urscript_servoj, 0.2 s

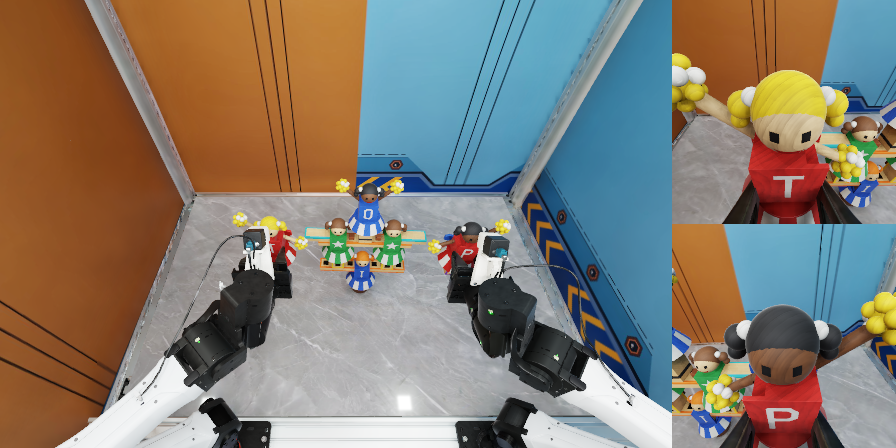R joints 49 46 49 -20 48 16, 264 -194 321, 98 -1 -20, -2 -100 -4, 40. L joints -44 47 49 -18 -40 -13, 275 189 322, 98 -6 -21, -5 -100 4, 40. Camera -122 63 883, 64 0 -77, 0 -100 0
servoj([0.8468, 0.7973, 0.8575, -0.3561, 0.8324, 0.2755]) # right
rq_move(146) # right
servoj([-0.7691, 0.8158, 0.8596, -0.3222, -0.6896, -0.2235]) # left
rq_move(145) # left

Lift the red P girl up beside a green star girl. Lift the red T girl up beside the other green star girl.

servoj([0.8485, 0.9217, 1.0390, -0.4675, 0.8371, 0.2714]) # right
rq_move(255) # right
servoj([-0.7890, 0.9472, 1.0521, -0.4472, -0.7074, -0.2364]) # left
rq_move(255) # left
